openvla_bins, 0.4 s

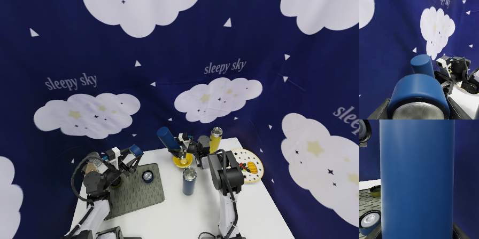R -44 145 843, -98 -15 12, 19 -71 67, 65. L -204 152 683, 66 -63 41, 74 43 -52, 65. Camera 865, 0 -70 -72

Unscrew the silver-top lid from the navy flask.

128 127 128 129 129 128 66 128 128 128 128 128 128 67
